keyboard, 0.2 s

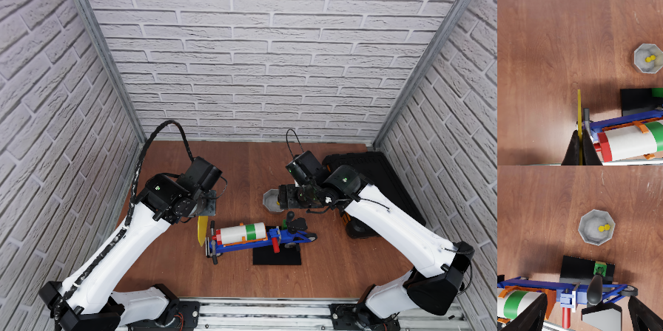R 145 638 388, -20 88 43, 98 15 14, 77. L -123 617 359, 2 86 51, 100 -1 -2, 3. Camera 891, 1 78 63, 100 -2 0

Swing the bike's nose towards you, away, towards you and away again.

R> d1 f11 s17 k8 e3 l4 L> x3
